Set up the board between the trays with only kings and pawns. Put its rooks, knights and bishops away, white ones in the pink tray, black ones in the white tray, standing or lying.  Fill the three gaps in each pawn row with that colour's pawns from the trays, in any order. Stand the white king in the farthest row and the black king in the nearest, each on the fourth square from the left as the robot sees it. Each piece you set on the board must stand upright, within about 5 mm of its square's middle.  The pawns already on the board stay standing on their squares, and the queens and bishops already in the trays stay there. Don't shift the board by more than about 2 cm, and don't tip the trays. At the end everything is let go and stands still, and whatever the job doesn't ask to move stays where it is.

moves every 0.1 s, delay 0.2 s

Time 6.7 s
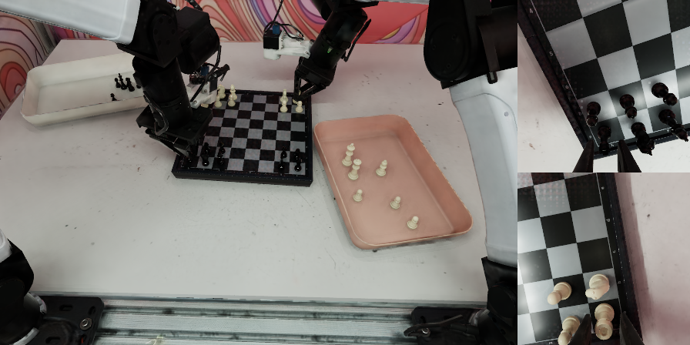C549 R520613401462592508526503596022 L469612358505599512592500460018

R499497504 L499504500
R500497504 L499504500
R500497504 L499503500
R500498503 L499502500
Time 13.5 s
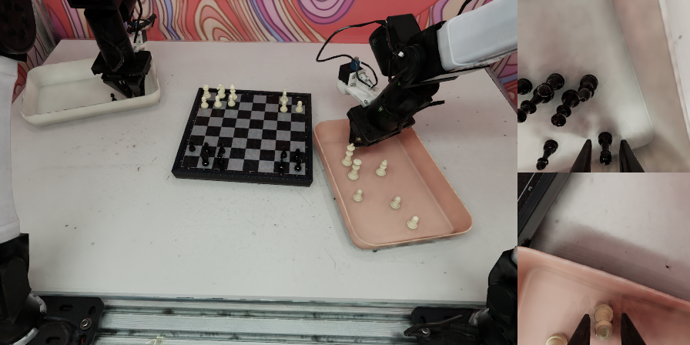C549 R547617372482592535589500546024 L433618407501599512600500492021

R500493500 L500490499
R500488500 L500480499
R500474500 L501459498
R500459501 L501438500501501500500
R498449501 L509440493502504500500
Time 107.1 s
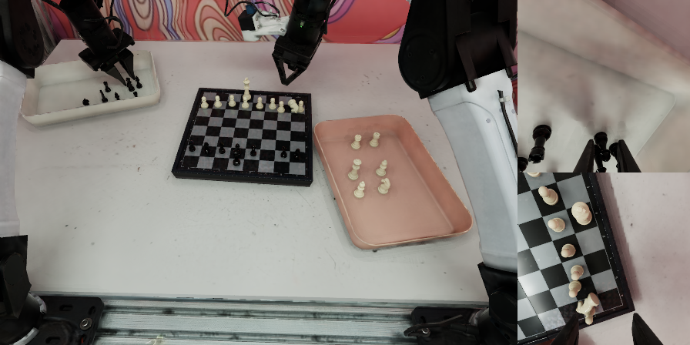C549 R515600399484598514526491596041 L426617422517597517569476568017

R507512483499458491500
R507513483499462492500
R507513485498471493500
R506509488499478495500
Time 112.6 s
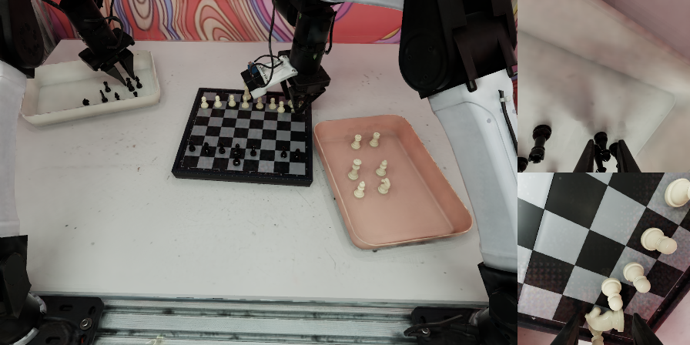C549 R518614394490599505466491594041 L426617422517597517569476568017

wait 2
R500500500
R500502500
R500502500500499500495 L499500500499500500495
R500502500500499500495 L500500500499500500495
R500501500500500500494 L500499501500500500494
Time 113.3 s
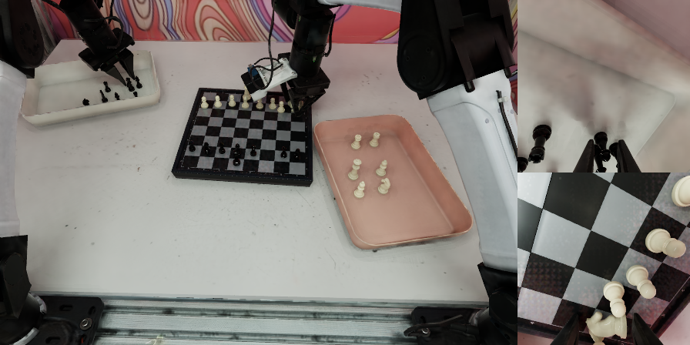C549 R518615394490599505466492594040 L426617422517597517569476568015

R500501500500499500494 L500499502500501500495
R500501500500499500494 L500500502501500500495
R500501500500500500494 L499500502500500500495
R500501500500500500494 L500503501500500500495
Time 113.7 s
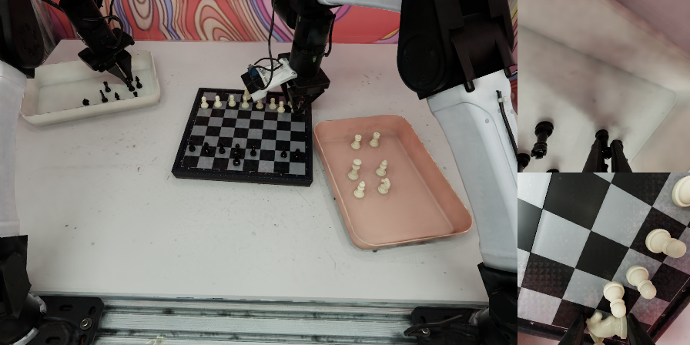C549 R518615394490599505466492594031 L426616422517597517569476568007

R500501500500500500494 L500503501500500500495
R500501500500500500494 L500504500499500500507
R500501500500500500495 L500504500
R500501500500500500507 L500504500
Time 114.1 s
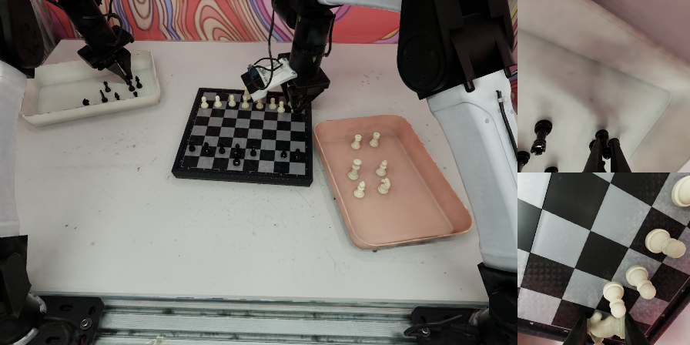C549 R518615394490599505466492594029 L426616422517597517569476568007

R500498500 L499501500
R499495499 L499497501500500500500
R498492499 L498489502502500500500
R497488498 L497483503
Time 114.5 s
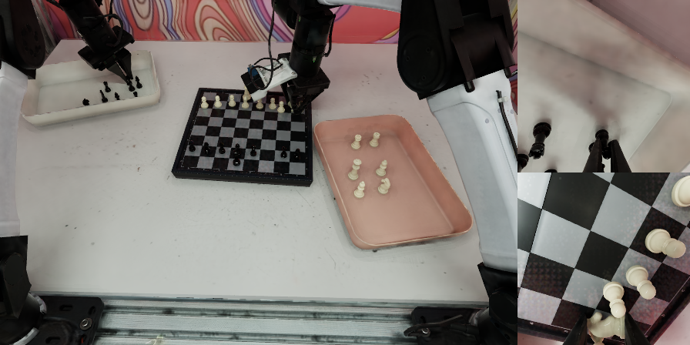C549 R518615394490599505466492594029 L426616423517597517569476568007

R496483498 L497474504504500500500
R496478499 L497466505505501500500
R497472500 L499464500504501501500
R500470499500500500500 L499458497504501501500
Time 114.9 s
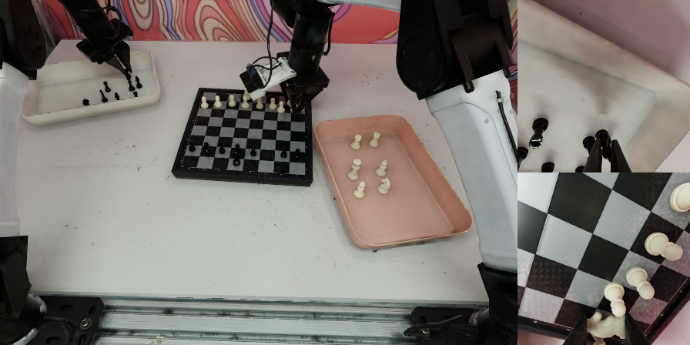C549 R517612394489599505465491593029 L426612424517596520569474567007

R502468497500501500500 L502456494504502501500
R504467495 L506454490504503500500
R507470493500502500500 L517460482502510500500
R510473491500504500500 L527464476500516501500
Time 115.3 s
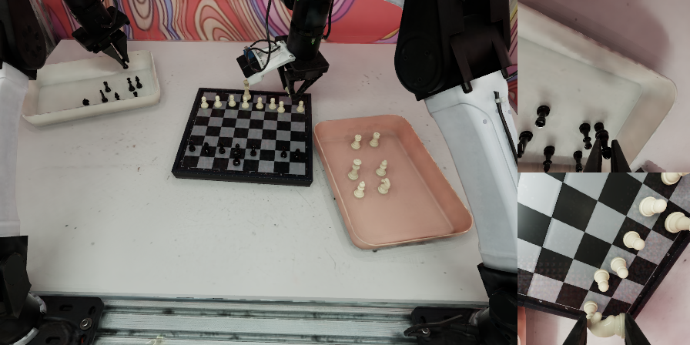C549 R517605394489599507465490593029 L426606424517597520569474567007

R517479483499508499500 L546473464498528500500
R522475478499513500500 L562482454495537500500
R527470473503518501500 L573487445496546499500
R528470472506523502500 L577485444499550499500
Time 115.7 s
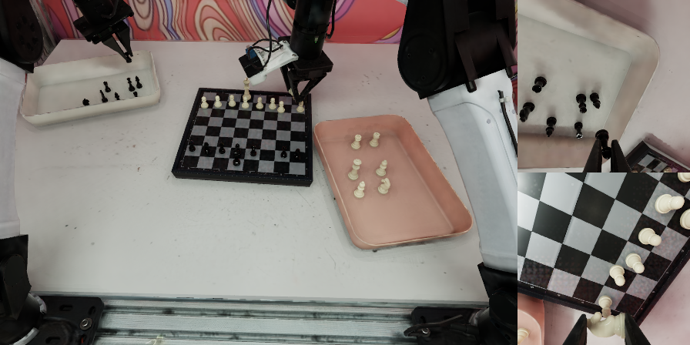C549 R520605388492600500468497595029 L436600415519597514582477552007

R534474467508528502500 L578483443502553498500
R537478467509533502500 L577481445505553497500
R540481465510535502500 L575483445504553496500
R540482466510537501500 L574486445504553496500
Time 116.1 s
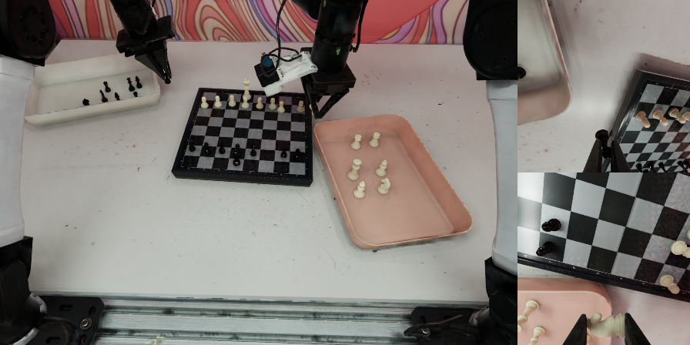C549 R529602371493600500490499599029 L461600397522598498597478506007

R540483466510537501500 L573488445503553496500
R540485465509538501500 L571489441501552497500
R540492464508537500500 L564489444500548497500
R540498464507536500500 L558490450500544497500
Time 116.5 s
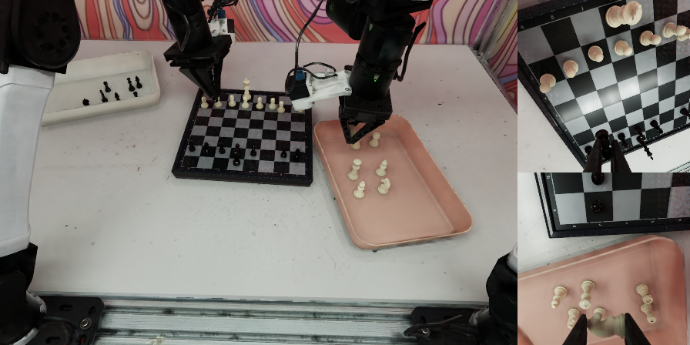C549 R541600354495600506522496597029 L486599379520597488585477453007

R535510469506533500500 L544505462499535498500
R532520474506530500500 L531522469497528500500
R525527483506524500500 L516532478496518501500
R519528490507520500500 L507534487497511500500
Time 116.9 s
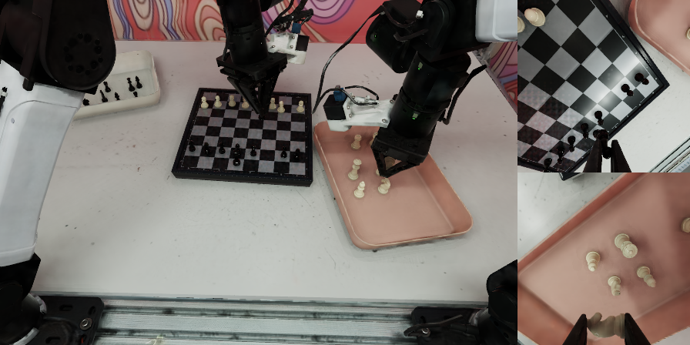C549 R552605338498600507551495586029 L504599365516597483559477423007

R512522501508515500500 L501529494498506499500
R507517508509511501500 L501525498499503499500
R503510514509508501500 L502518500
R501507514508506501500 L501515499
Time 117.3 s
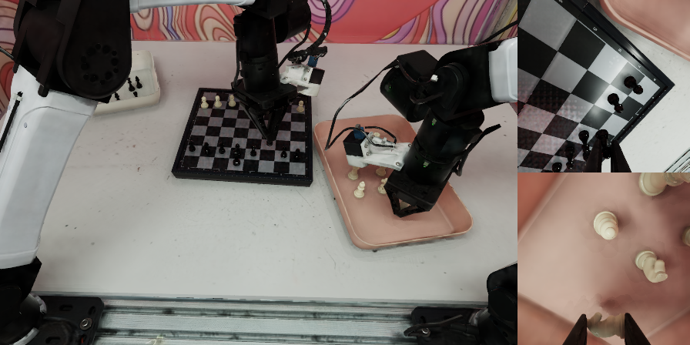C549 R557616331500600506562495578029 L505607362513597480553476418007

R500503514507504501500 L500512497
R501502511505503500500 L499510496
R502499510504503499500 L498508496
R503498509504503499500 L498507496
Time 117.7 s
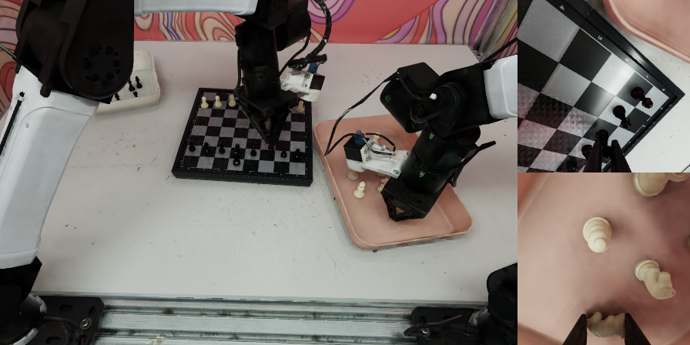C549 R557619333499599510564493576029 L506610363514597481552476418007

R503497507503503499500 L497507495
R503497507503503499500 L497506495497501500500
R503497507503503499500 L497506495497501500500
R503497507503503499500 L498504495
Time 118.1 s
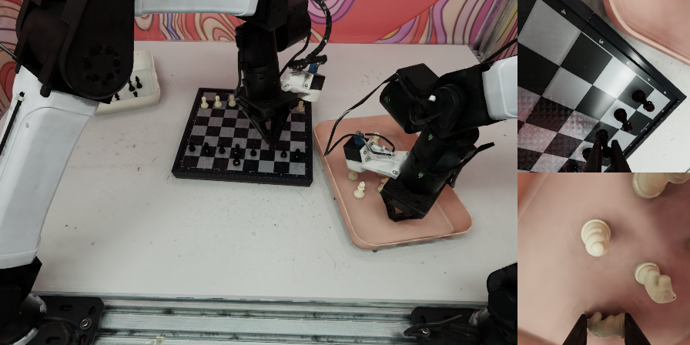C549 R557619333499599510564493576029 L506611363514597481552477418007

R503497506503502499500 L500502496
R503497505 L500501498
R501498503
R500498502
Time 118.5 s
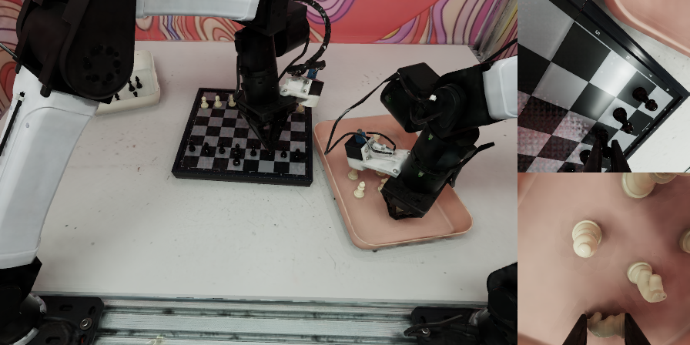C549 R558619334501599512566491575029 L505612362514597479551475418007

R499498502
R499498501
R499498501
R499498501
R499498501
R499498501
hold
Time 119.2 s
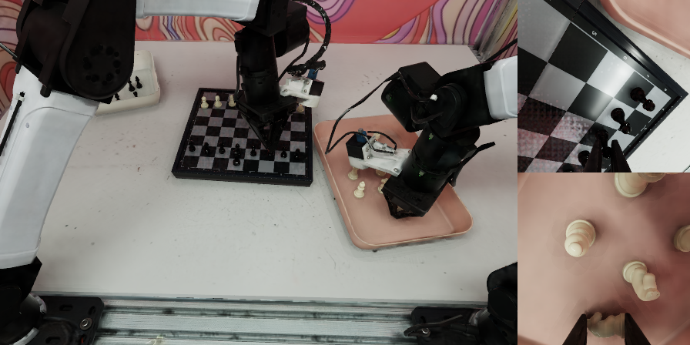C549 R558619334501599512566490574029 L505612362514597479551474418007

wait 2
L498500500
L495500500
L496500500
L497498501
L497497501
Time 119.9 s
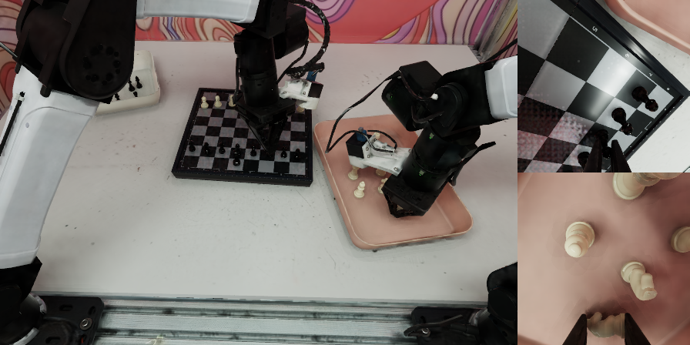C549 R558619334501599513566490574029 L505613361514596477551473418007

L497498501
L497498501
L497498501
L497498501
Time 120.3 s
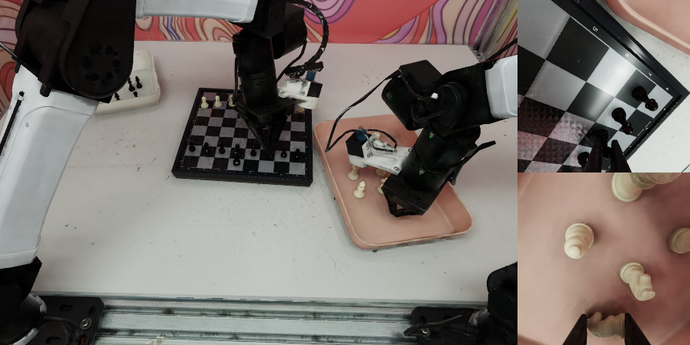C549 R558619335501599513566490574029 L505613361515596477551473418007

L497498501
L497498501
L498498501
L498498501
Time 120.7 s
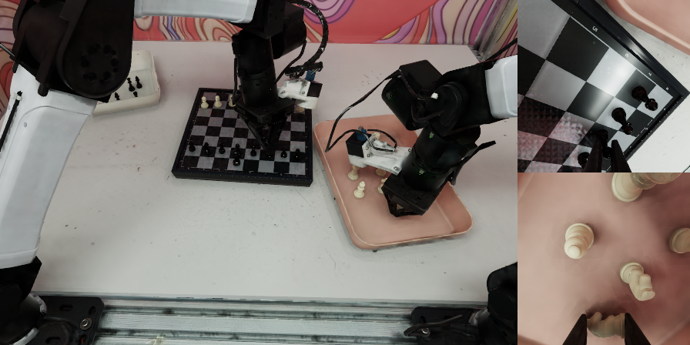C549 R558619335501599513566490574029 L505613361515596478551473418007

L498497501
L498498501
R500502500 L499498501
R500504500 L499498500
R500504500500500500514 L500498500
R500504499499500500512 L500498500
R501504498499500499507 L501498500
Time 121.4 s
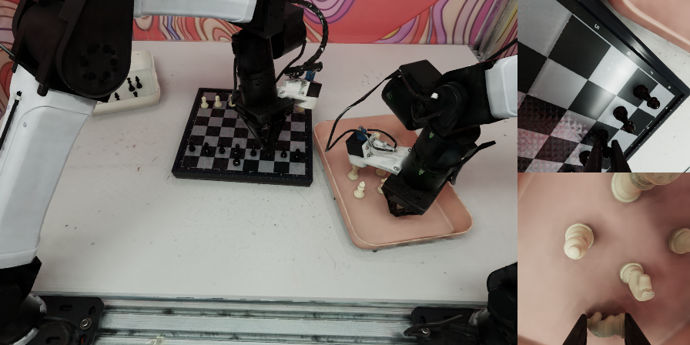C549 R558619335500599514566490574033 L504613362514597478551474418007

R501504497 L501498500
R501504497 L501498500
R501504497 L501498500
R502497496 L501497500
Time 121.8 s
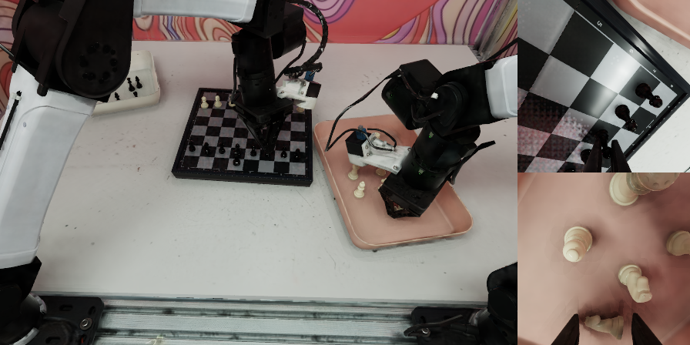C549 R558619335500599514566489574040 L504613362513597478551475418007

R502489495 L501496500
R502470496 L501496500
R501452498 L501496500
R501441498500500500540 L502496501
R504441492497500499540 L503496501
R506457486494500498532 L503496500
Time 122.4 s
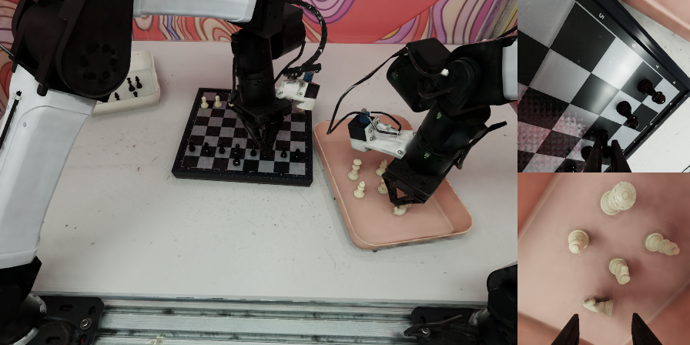C549 R556606338498598518566487574059 L503613361512597478552475418007

R507470483493500497512 L502497500
R507486483493500497506 L502497500
R506494487495500498500 L502499500
R504497491497500499500 L502501499
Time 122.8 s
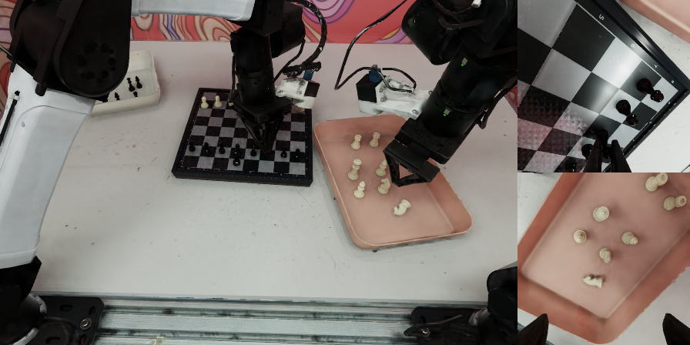C549 R557594337499599516566489574090 L503611362513597479552475418007

R502496494 L502502499
R502496496 L501502499
R501496497 L501502499
R501497498 L501501499
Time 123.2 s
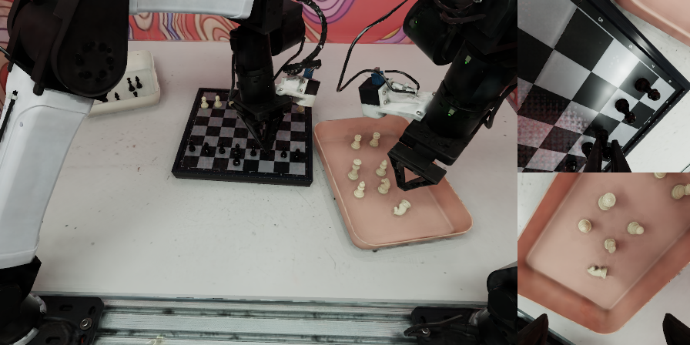C549 R558594335500599513566490574090 L503611362513597479551475418007

R500498499
hold
hold
hold
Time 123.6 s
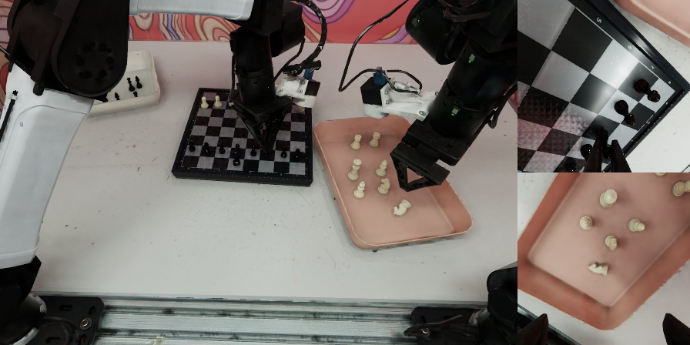C549 R558594334500599513566490574090 L503612361514597479551475418007

hold
L500503500
L501505500
L501505500500500500514
L501504500500500500512
L501503500500500501507
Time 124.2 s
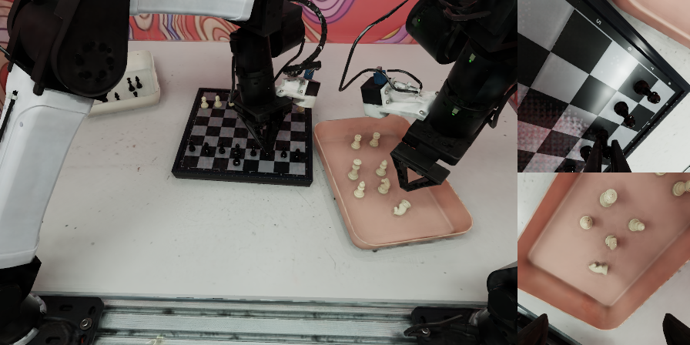C549 R558594334500599513566490574090 L504612362514597479551475418011

L500503499
L500502499
L500502499
L499493500
L498485502
L498464502
L498448503
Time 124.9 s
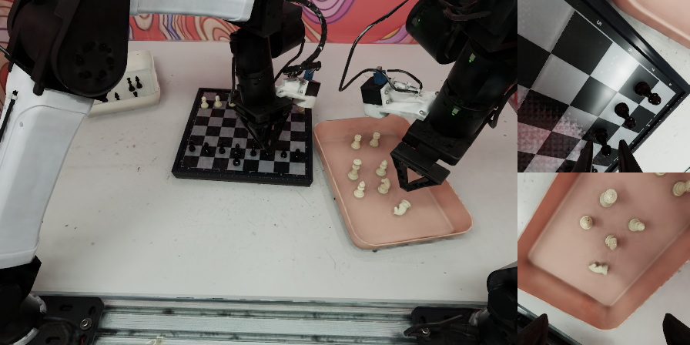C549 R558594334500599513566490574090 L504611362514597479551474418019

L490450497501498501540
L480460490500496502540
L463481481502491502540
L455490480507487501533
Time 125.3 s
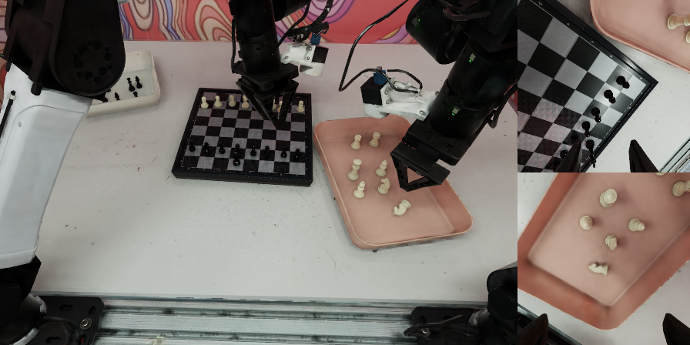C549 R558594334500599513566490574090 L504596363517597482551476417058

L442496481514481499524
L440496490522476497508
L437497495526473497500
L439497500528472498500
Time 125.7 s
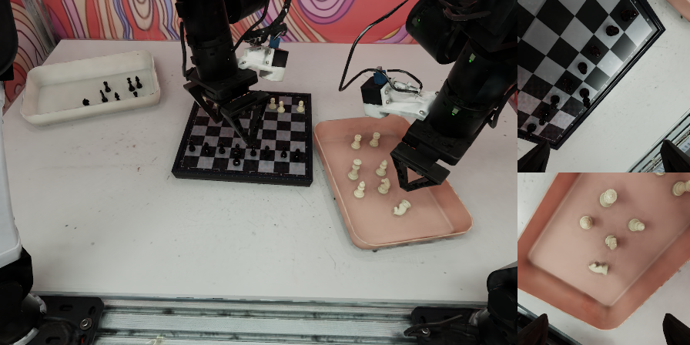C549 R558594334500599513566490574090 L484594351518598489563480425090

L449499505525475499500
L455500507522478501500
L468500510517482501500
L475501509513486502500
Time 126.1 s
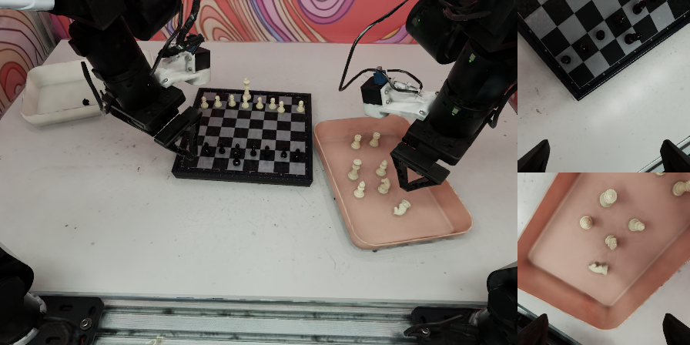C549 R558594334500599513566490574090 L464593345520597515580493440090

L487500511509491502500
L493501512506494502500
L497501512504496501500
L498502510503497501500
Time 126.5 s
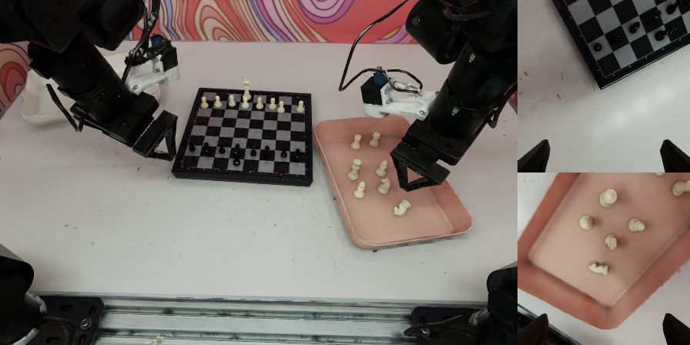C549 R558594334500599513566490574090 L459593345518595525585498447090

L498502509503497501500
L499502508502497501500
L499502507502497501500
L499502505
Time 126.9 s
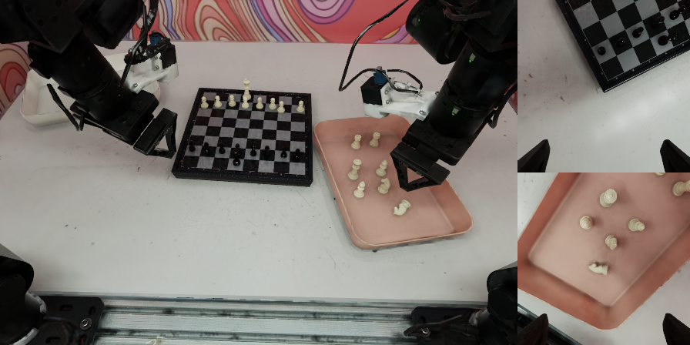C549 R558594334500599513566490574090 L458593346518595527585499448090

L499502503
L499502501
hold
hold
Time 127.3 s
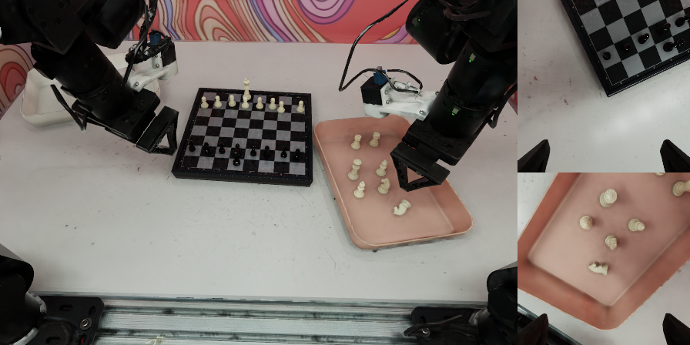C549 R558594334500599513566490574090 L458593348516594529586500450090

hold
hold
hold
hold
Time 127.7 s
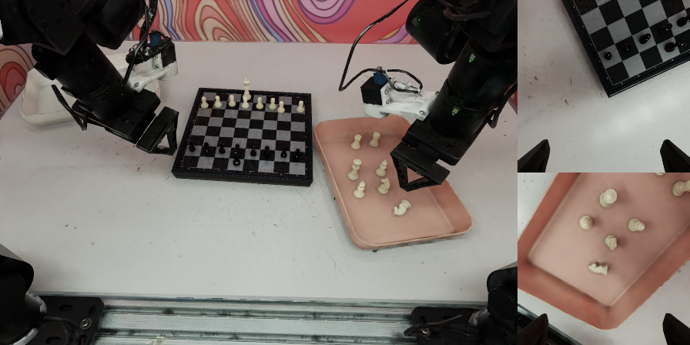C549 R558594334500599513566490574090 L458593348516594529587500450090

hold
hold
hold
hold
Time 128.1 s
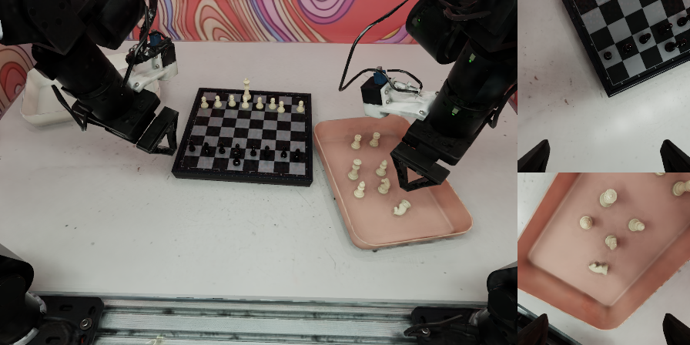C549 R558594334500599513566490574090 L458593348516594529587500450090

hold
hold
hold
hold
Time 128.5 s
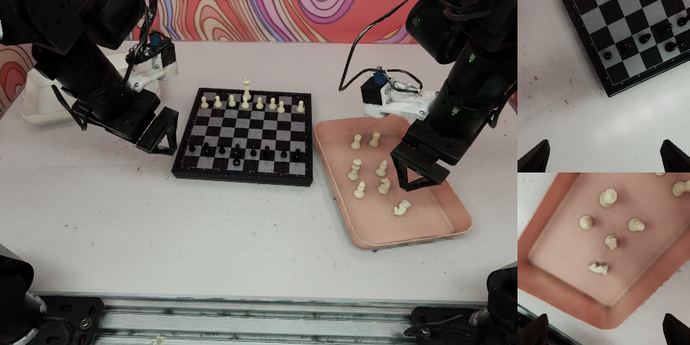C549 R558594334500599513566490574090 L458593348516594529587500450090

done
